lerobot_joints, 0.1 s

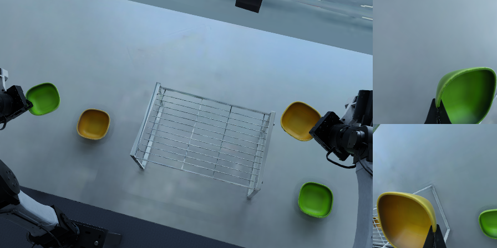R joints 1 98 97 -68 -16 29, 390 -259 215, 34 28 -90, -36 -84 -40, 2. L joints 44 104 77 -53 24 2, 313 515 98, 39 -18 -90, 56 -74 39, 2. Camera 59 -15 1057, 31 8 -95, 25 -97 0
{"right_j1.pos": 1.1, "right_j2.pos": 98.5, "right_j3.pos": 97.1, "right_j4.pos": -67.8, "right_j5.pos": -15.6, "right_j6.pos": 29.3, "right_grip.pos": 2, "left_j1.pos": 43.7, "left_j2.pos": 103.5, "left_j3.pos": 76.6, "left_j4.pos": -53.2, "left_j5.pos": 23.7, "left_j6.pos": 1.8, "left_grip.pos": 2}

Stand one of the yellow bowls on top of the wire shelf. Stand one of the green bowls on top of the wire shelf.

{"right_j1.pos": 3.6, "right_j2.pos": 99.5, "right_j3.pos": 100.4, "right_j4.pos": -70.0, "right_j5.pos": -15.7, "right_j6.pos": 29.0, "right_grip.pos": 0, "left_j1.pos": 39.2, "left_j2.pos": 100.1, "left_j3.pos": 76.5, "left_j4.pos": -56.1, "left_j5.pos": 23.3, "left_j6.pos": 0.4, "left_grip.pos": 0}
